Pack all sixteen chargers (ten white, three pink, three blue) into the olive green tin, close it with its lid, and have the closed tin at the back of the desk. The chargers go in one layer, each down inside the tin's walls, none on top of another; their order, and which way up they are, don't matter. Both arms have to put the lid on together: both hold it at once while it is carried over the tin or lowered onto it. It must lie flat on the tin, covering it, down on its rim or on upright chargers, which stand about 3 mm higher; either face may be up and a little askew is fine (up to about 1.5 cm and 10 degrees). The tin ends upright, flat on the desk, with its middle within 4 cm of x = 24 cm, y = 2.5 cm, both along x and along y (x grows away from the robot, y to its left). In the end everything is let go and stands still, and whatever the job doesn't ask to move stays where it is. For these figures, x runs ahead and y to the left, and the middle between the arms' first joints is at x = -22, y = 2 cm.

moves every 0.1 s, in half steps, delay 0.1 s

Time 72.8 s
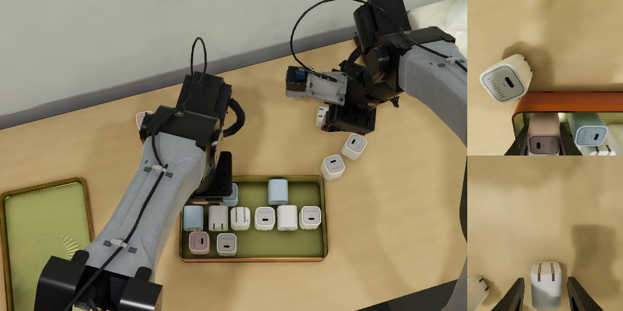C571 R536705337467594505516500599040 L484702302501600502600499501031

R498486512504500501487 L503496510
R498486512504500501492 L503498510
R498486512504500501492 L503498510
R496486511504500501492 L501498509
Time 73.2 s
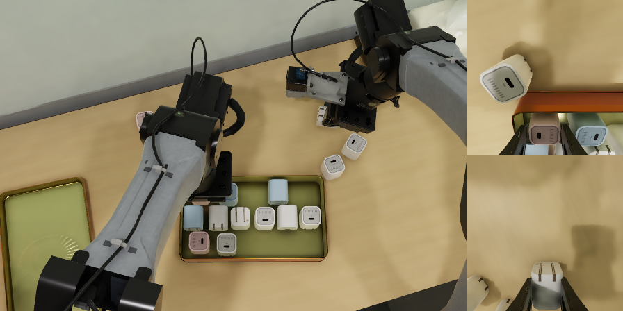C571 R536705337467594505516500599029 L484702303501600502600499501036

R496486511 L501498509
R496486511 L501498509
R496466511 L502480507
R497446508506500502490 L501464504504502499500
R497422508508500503490 L502442507
R497400509508500501490 L502422507
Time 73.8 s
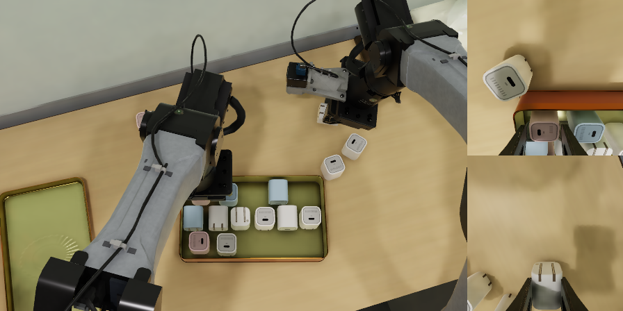C571 R536702337467594504516502599029 L484701302501600501600499501036

R488408492509516503490 L500418523514494496512
R481432468509530503490 L498426531522488497512
R468456419503562503490 L486448529523476500506
R454474383495584502490 L474464525525466502500
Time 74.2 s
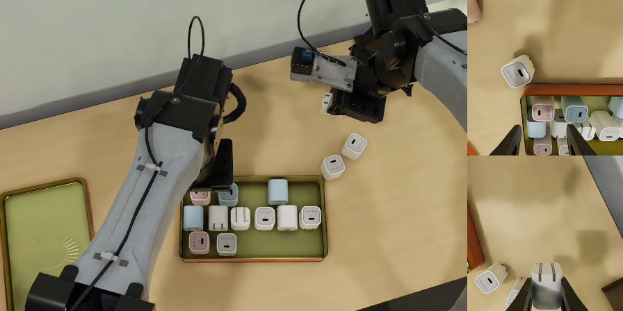C571 R535691335466593511524498597029 L485693305502600505600498503048

R449482366490604503490 L466474533530458506500
R458486371490618503490 L461482527529454508500
R468498377491626501490 L454488529528452512500
R478506380492632499490 L452492528528450512500
